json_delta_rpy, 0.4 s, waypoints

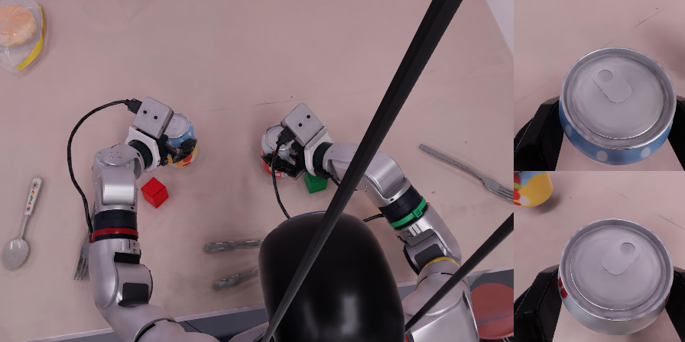R 396 -50 76, 67 51 -54, 61 -80 -1, 65. L 450 122 83, 62 -57 -53, -67 -74 2, 65. Camera -105 94 906, 48 -10 -87, -20 -98 0

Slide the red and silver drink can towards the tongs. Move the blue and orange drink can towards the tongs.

{"right": {"position": {"x": -48.6, "y": 22.7, "z": 0.0}, "rotation": {"roll": 0.5, "pitch": -0.9, "yaw": -1.4}, "grip": 0.60}, "left": {"position": {"x": -33.5, "y": 0.0, "z": 31.0}, "rotation": {"roll": -0.5, "pitch": -1.0, "yaw": 0.9}, "grip": 0.59}}
